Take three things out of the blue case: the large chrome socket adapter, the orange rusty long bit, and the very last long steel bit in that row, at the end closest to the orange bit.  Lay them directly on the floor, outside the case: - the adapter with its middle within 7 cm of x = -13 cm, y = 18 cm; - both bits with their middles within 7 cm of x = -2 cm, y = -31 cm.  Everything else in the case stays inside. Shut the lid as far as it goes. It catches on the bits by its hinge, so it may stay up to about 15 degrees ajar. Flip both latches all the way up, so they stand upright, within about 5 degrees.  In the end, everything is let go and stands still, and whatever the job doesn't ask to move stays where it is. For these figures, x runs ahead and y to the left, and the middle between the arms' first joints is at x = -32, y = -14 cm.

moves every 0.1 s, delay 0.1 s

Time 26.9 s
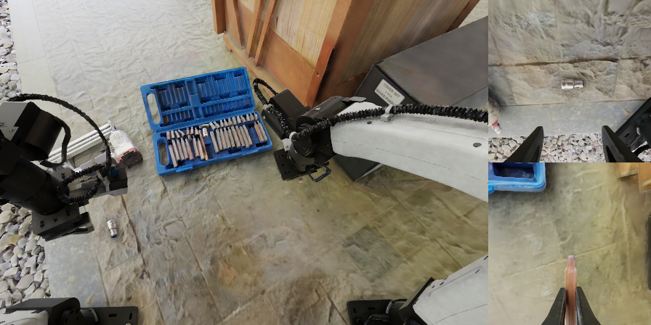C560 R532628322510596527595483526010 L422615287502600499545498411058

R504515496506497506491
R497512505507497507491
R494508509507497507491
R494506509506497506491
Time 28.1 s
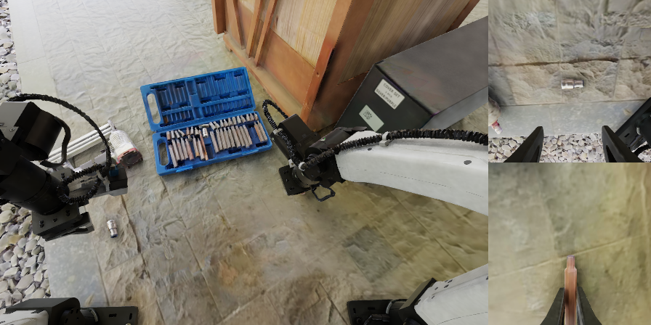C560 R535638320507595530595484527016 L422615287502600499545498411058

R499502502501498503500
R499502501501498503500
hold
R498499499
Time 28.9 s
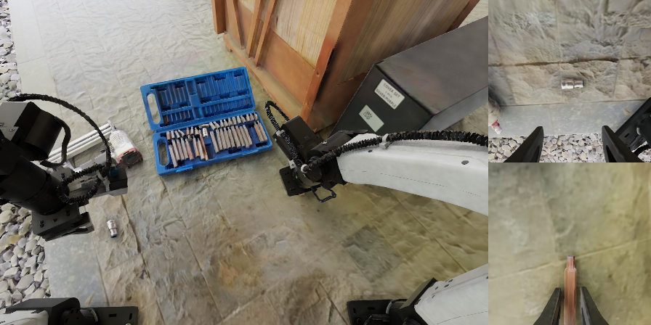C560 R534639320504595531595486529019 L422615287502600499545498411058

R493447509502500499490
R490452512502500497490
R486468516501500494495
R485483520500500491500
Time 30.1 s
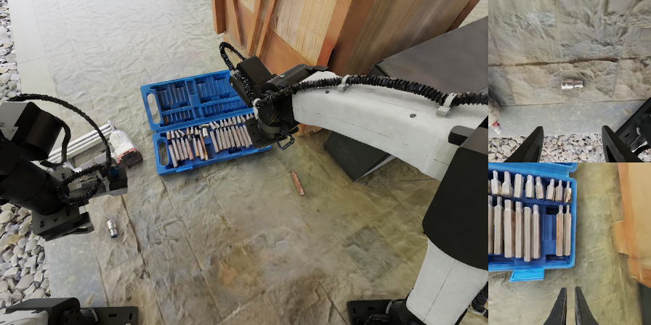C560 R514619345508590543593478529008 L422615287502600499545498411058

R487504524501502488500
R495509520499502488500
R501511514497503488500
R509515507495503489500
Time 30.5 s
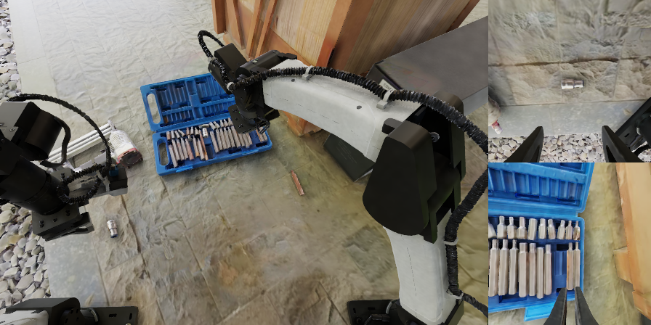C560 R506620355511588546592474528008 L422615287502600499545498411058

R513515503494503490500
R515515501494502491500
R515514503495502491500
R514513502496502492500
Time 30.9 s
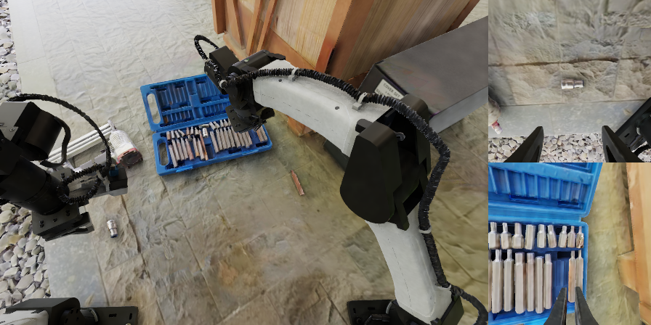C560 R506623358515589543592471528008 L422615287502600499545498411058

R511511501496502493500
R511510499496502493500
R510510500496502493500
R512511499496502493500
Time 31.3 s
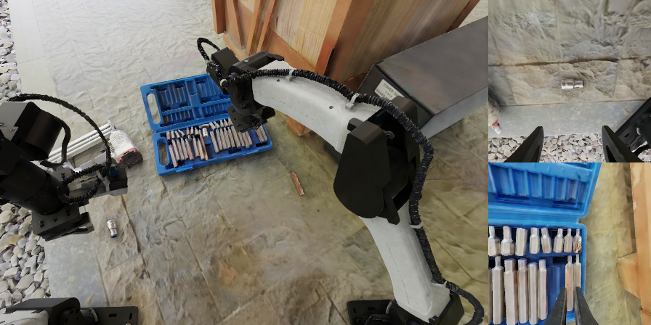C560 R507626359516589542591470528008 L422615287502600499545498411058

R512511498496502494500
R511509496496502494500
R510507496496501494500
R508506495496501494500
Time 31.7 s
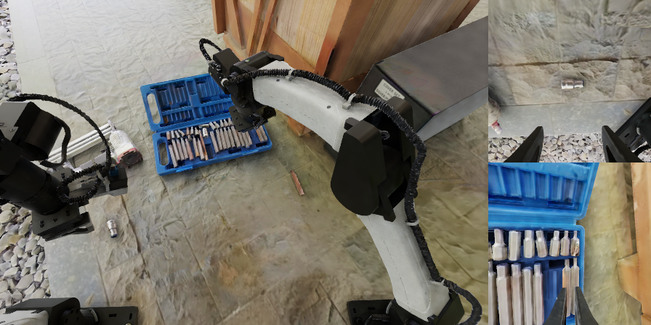C560 R508627360517590541591470527008 L422615287502600499545498411058

R508506495497501494500
R508506495497501495500
R508505496497501495500
R506503497498501496500
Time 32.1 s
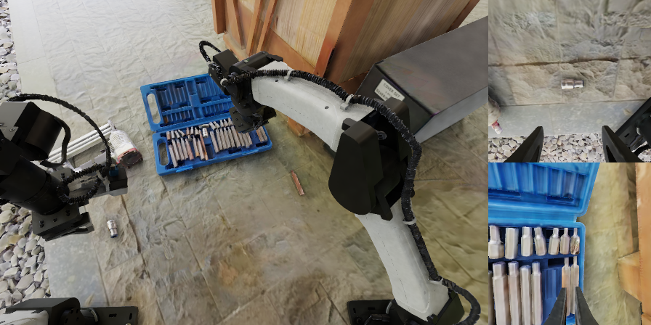C560 R509628360519590539591469528008 L422615287502600499545498411058

R504501499500501497500
R503499500
R501498500
hold
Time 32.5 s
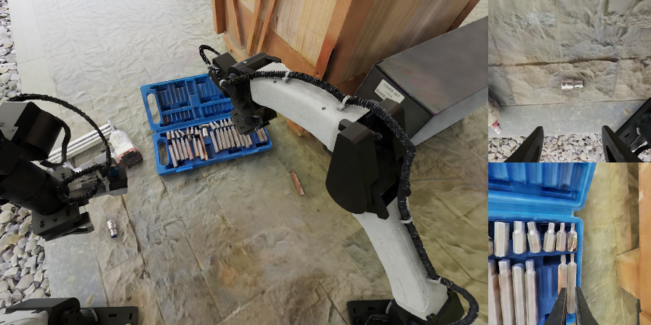C560 R510629359522590538590466528008 L422615287502600499545498411058

hold
hold
R503500499
R506500498500501501500
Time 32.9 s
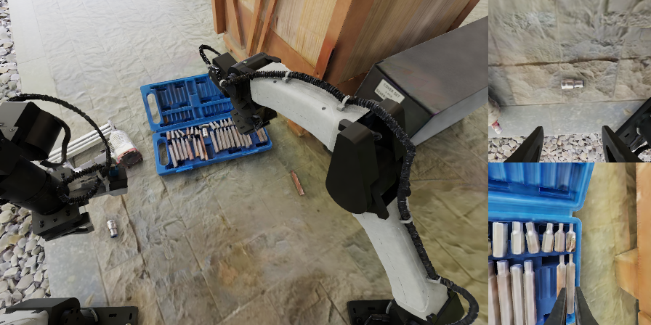C560 R510629359523590537590465528008 L422615287502600499545498411058

R506499500
R504493504503501503500
R503495505503501503500
R502497505502501503500
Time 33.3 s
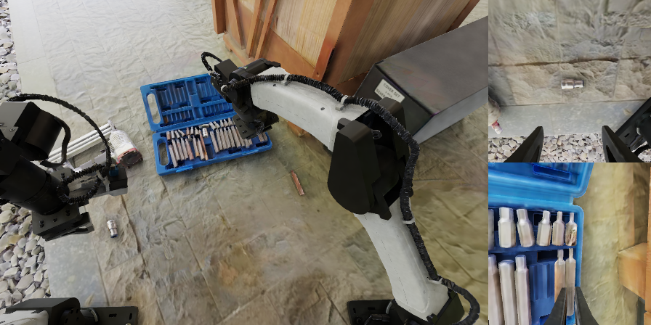C560 R512632357525590535589464528008 L422615287502600499545498411058

R500497505502501503500
R500498505502500503500
R500499505502500503500
R500501505502501503500
R500500505502501503500
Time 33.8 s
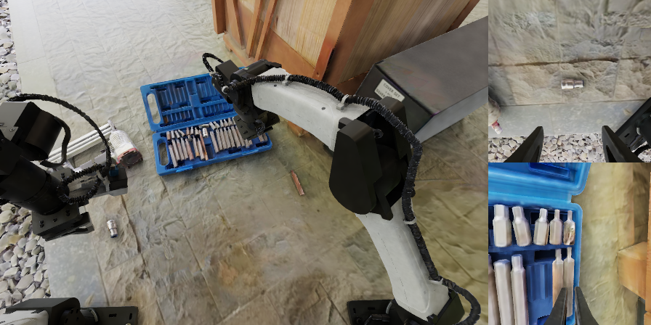C560 R513632357525590535589464528008 L422615287502600499545498411058

R500500505502500503500
R500500505502500503500
R500500505502501503500
R500500505502501503500
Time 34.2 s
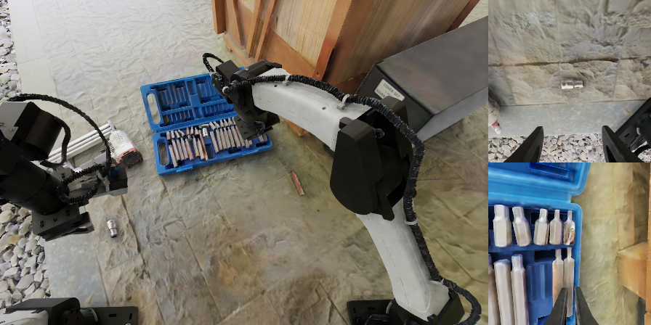C560 R513632357525590536589464528008 L422615287502600499545498411058

R500500505502500503500
R500500505502500503500
R500500505502501503500
R500500505
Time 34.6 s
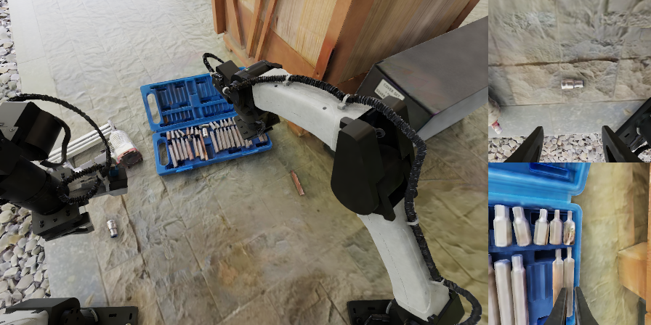C560 R513632357525590536589464528008 L422615287502600499545498411058

R500500505
R496499504501500502512
R492498502501500502512
R489499501501500502507
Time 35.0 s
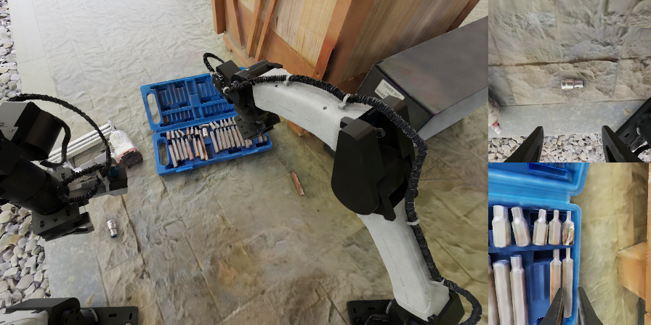C560 R513632358525590536589464528016 L422615287502600499545498411058

R484499500
R484501501
R484503498
R490501495
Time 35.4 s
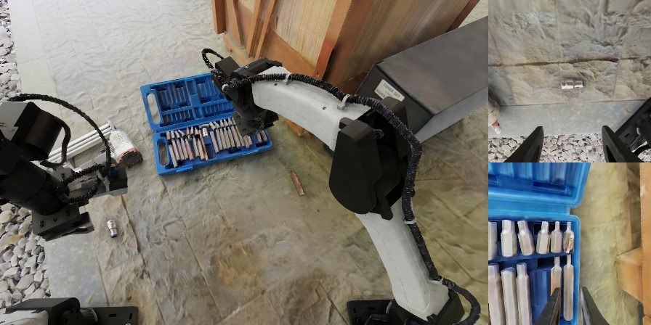C560 R511631359523589538590465527020 L422615287502600499545498411058

R495496496
R501494498
R505491500
R504493500
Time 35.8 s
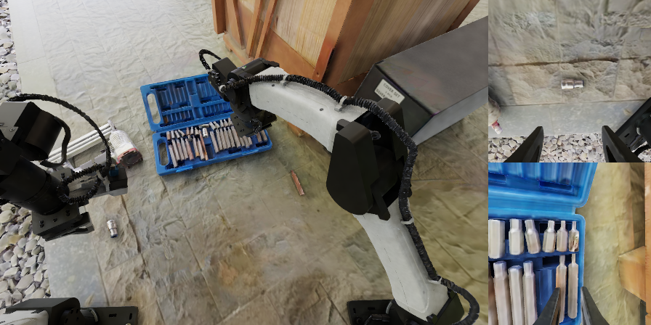C560 R510631359523589538590465527020 L422615287502600499545498411058

R504494500
R505496500
R504499499
R503501499
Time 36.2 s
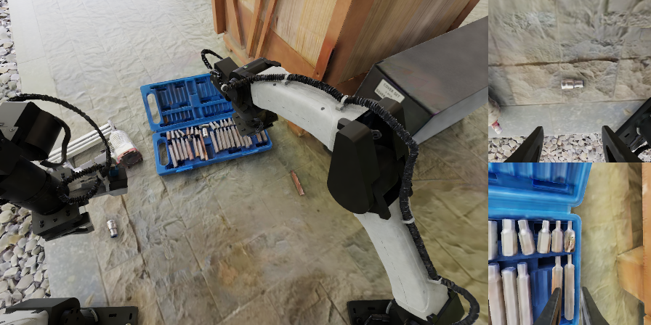C560 R511631359524589538590465526020 L422615287502600499545498411058

R502501499
R502503499
R502505499
R503506499
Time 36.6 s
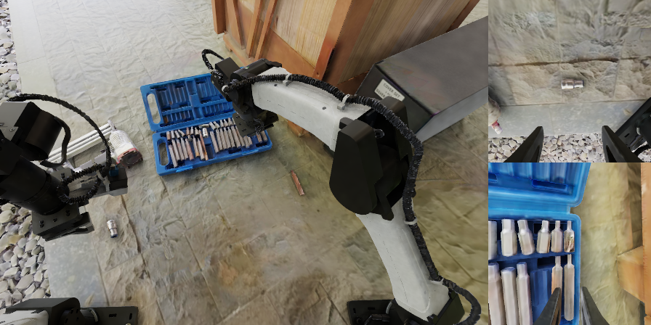C560 R511631359523589539590465526020 L422615287502600499545498411058

R504508499
R504508498
R504508498
R504508498
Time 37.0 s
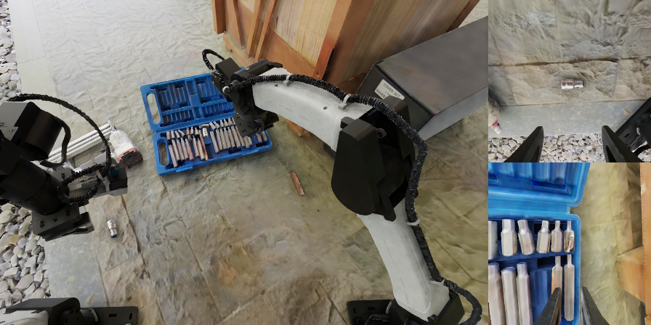C560 R511631359523589539590465526020 L422615287502600499545498411058

R504508498
R504508498
R504508498
R504508498
R504508498
R504503500
R503499502
R504496502
R503494503
R502497501
R501500500
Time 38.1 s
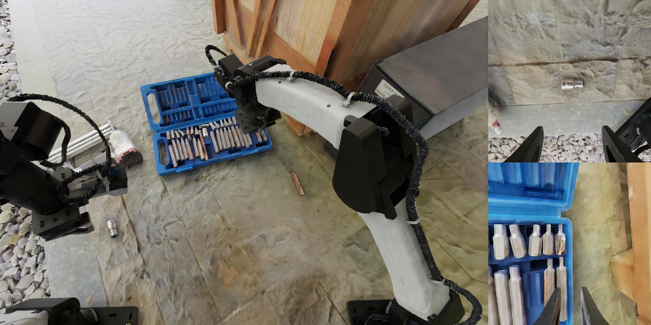C560 R513630360523589539590465525020 L422615287502600499545498411058

R500502499
R499504499
R499506499
R499507499
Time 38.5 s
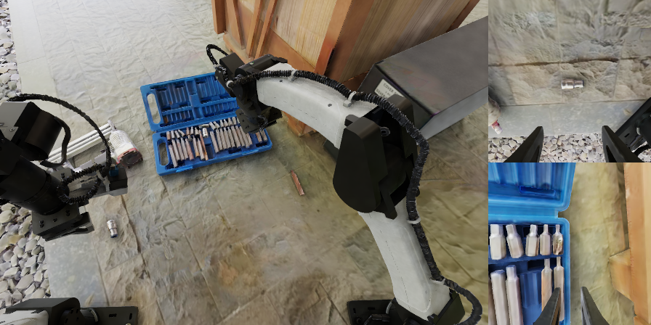C560 R513630361524589539590465525020 L422615287502600499545498411058

R499508498
R498508499
R498507499
R497505500
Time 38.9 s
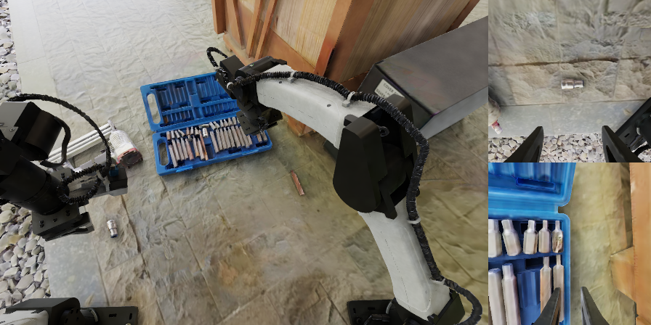C560 R514631360524589538590465526020 L422615287502600499545498411058

R497505500
R497505500
R497505500
R497505500
R497504501
R497504501
R497504501
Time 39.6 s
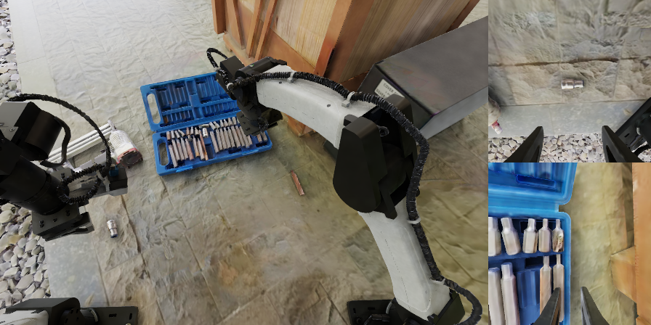C560 R514631360525589537590464527020 L422615287502600499545498411058

R497503501
R497503501
R498503501
R498503501
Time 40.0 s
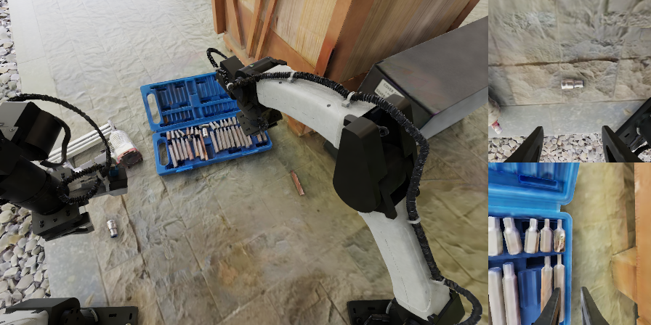C560 R514631360524590537590465527020 L422615287502600499545498411058

R498503501
R498503501
R499503501
R499503501
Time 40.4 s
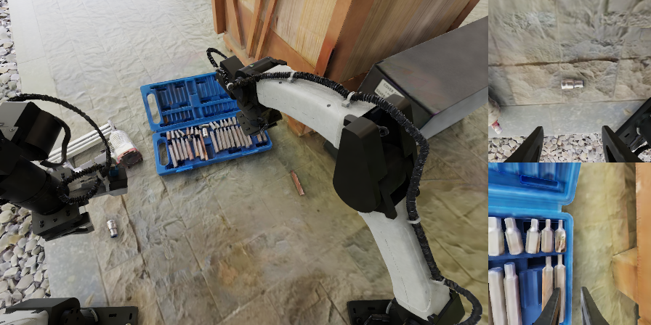C560 R514631360523590537590465527020 L422615287502600499545498411058

R500502501
R501502501
R501502500
R501499500
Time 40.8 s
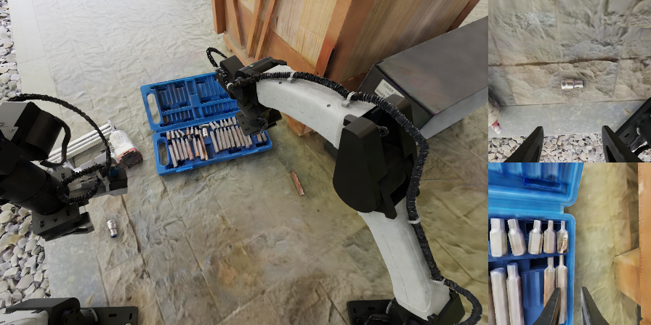C560 R513631360523590537590466527020 L422615287502600499545498411058

R501495500
R501494500
R501494499
R502494498
R503494497
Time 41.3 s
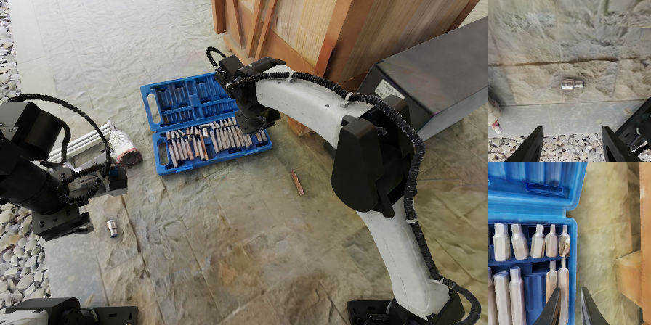C560 R512632361522590538590467527020 L422615287502600499545498411058

R504495497
R504496497
R504497497
R504498497
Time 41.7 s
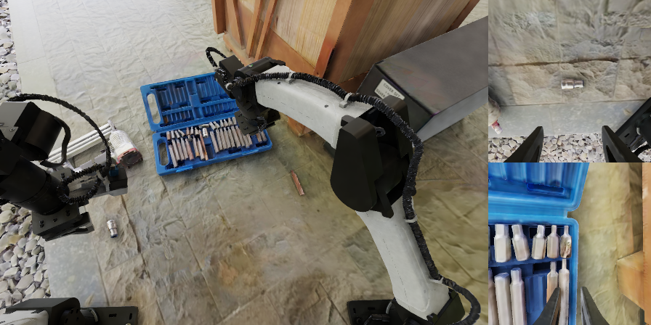C560 R512632361522590537590467527020 L422615287502600499545498411058

R504498497
R504498497
R504498497
R504498497
R504498497
R504498497
R504498497
R504498497
R504498497
R502495500
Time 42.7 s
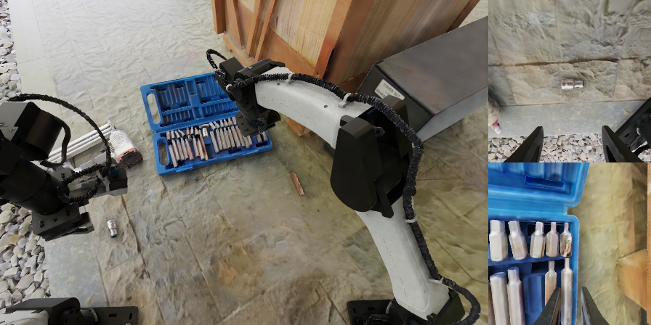C560 R513633360523590536590466528020 L422615287502600499545498411058

R499492502
R499492503
R499497501502501501495
R499501499502501501495
R500502499502501501482
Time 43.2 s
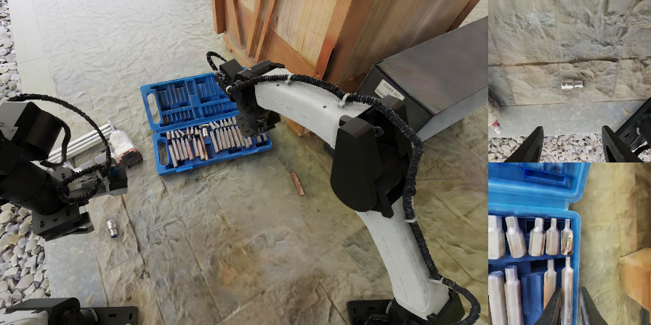C560 R513634359523590536590466528017 L422615287502600499545498411058

R501502500502502500485
R501497500501502500490
R499493499501502500491
R497487499501502500491
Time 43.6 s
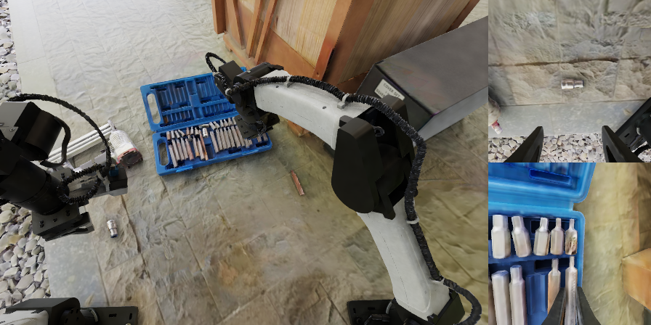C560 R512634359522590537590466528010 L422615287502600499545498411058

R496481499
R495476499
R496478499
R498488496
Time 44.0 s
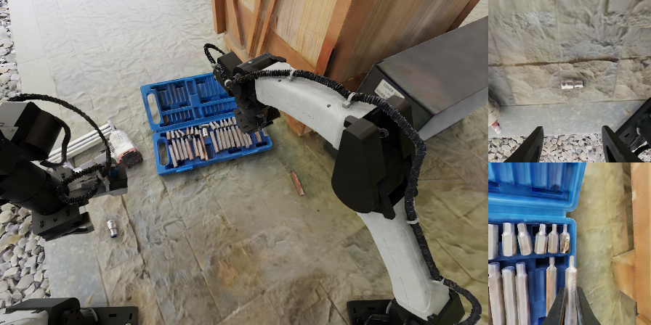C560 R512628360522590538590467527010 L422615287502600499545498411058

R499497495
R499503495
R498503496
R497503498
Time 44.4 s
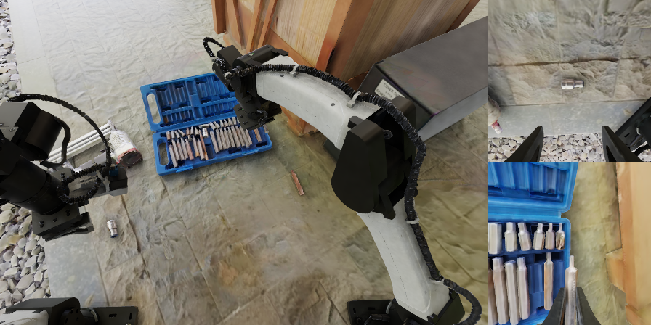C560 R512625360522590538590466527010 L422615287502600499545498411058

R496503498
R496503499
R497503498
R498502499
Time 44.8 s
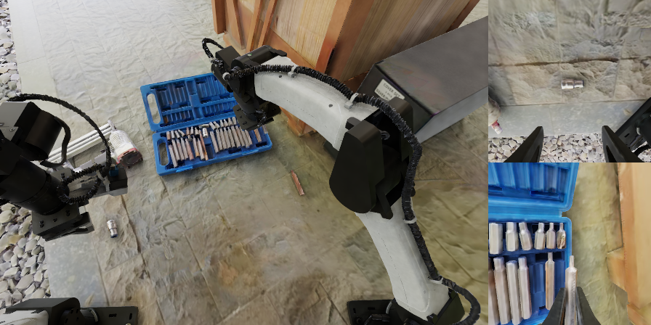C560 R512626359523590537590466526010 L422615287502600499545498411058

hold
hold
hold
hold
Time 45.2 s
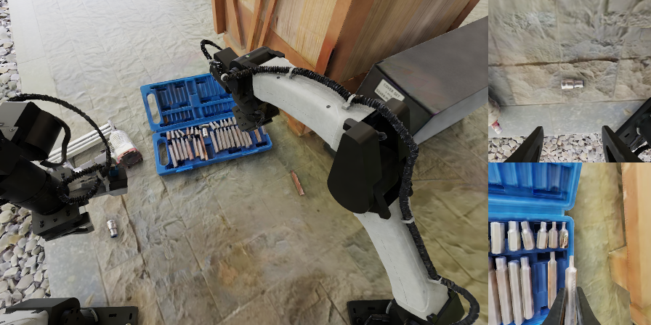C560 R511626359523590537590466526010 L422615287502600499545498411058

hold
R504500496
R508500491
R516499482
R519487478503500503491
R520473477507499506491
R522474476507499507491
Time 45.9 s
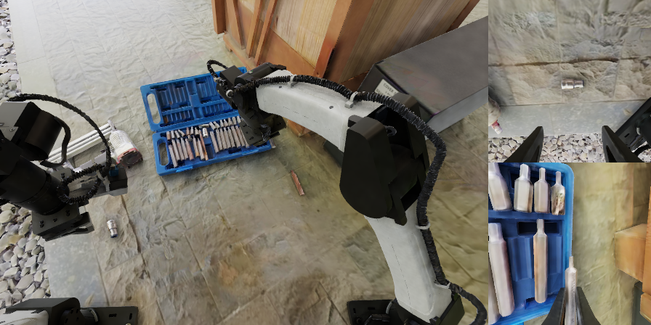C560 R518632350529591530588462529010 L422615287502600499545498411058

R517476482509499508491
R516478483509499508491
R517480481508499508491
R519482479507498507491
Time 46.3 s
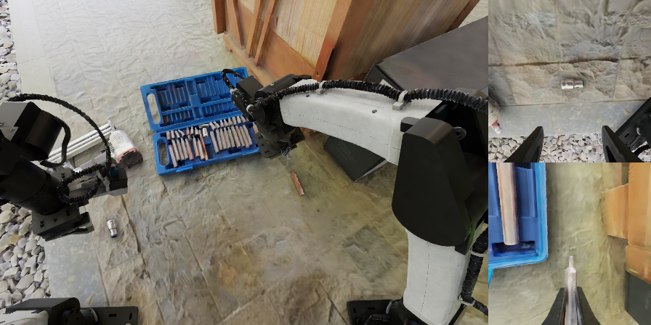C560 R527629339529591531588462528010 L422615287502600499545498411058

R521483478507498507491
R522485478507498507491
R518487483506498506491
R515494486506498506491 L500499504499498499460
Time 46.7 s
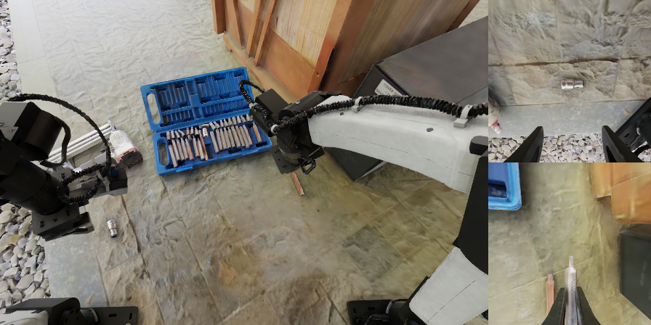C560 R535628329528590532588463528010 L422615287502600499545498411058

R512502488506498506491 L501497508499497498460
R509511491505498505491 L501493518499493495461
R505514498505498506491 L501488528499490492481
R499511505506498506491 L502483538499487489495
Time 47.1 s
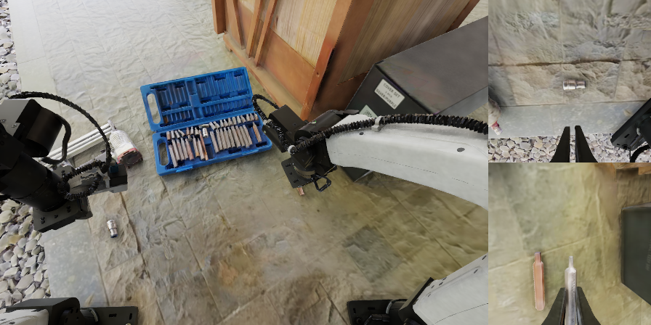C560 R541632323528590532588462528010 L422615290504600498548496412003

R496508508506498506491 L504481540498485486500
R495504508506498506491 L506485530497488487500
R496504507505498505491 L507485528496487486500
R498506504503498504491 L508484529495486485500
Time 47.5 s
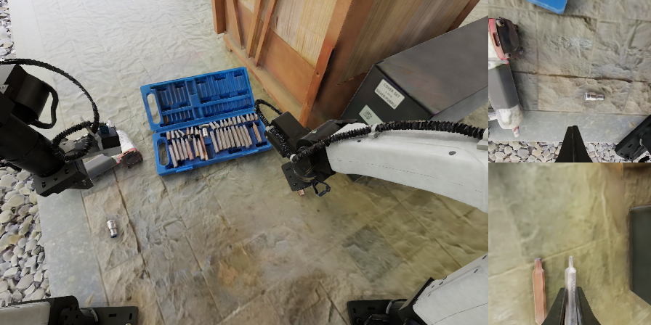C560 R541635323526590535589464527010 L421610303513599500558492419000

R498506503503498504491 L507484531496486486500
R499507503502498503491 L507485533496484485500
R499507502502498503491 L508485533495484484500
R499507502501498503491 L507486531494485484500
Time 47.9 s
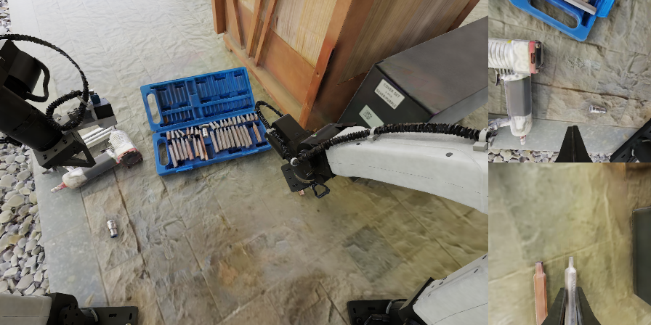C560 R540636324525590536590464526010 L421606314524597502567485428000

R499507502501498502491 L507488534494484483500
R500506501 L507489534494483483500
R500506501 L507491530494485484500
R500504501501498502514 L507493533494485483500
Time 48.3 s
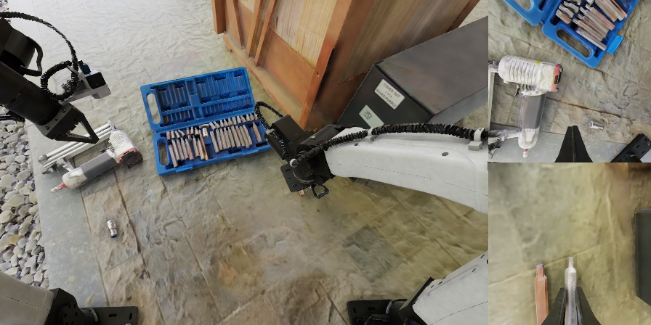C560 R540637324525590536590464526010 L420602327536593505575475439000

R500504501501498502510 L507494535494484482500
R500504501501498502507 L506495533495485483500
R500498501 L506497534494484483500
R499490502 L506498536494483482500
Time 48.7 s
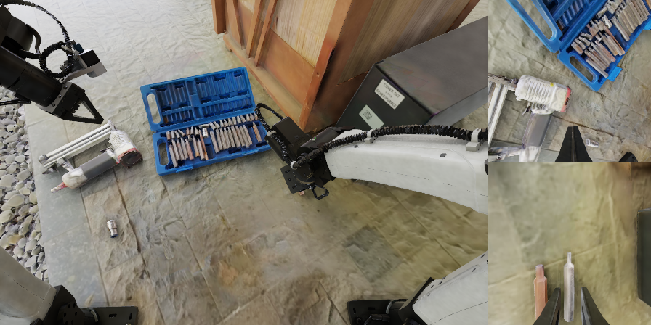C560 R541638324525590537589464527020 L420601339546588509579464450000

R498487501 L506499534495485483500
R496477501501499503500 L505503535494484482500
R494467500500500504500 L504505537494484482500
R492462501501500504500 L503505536495485483500
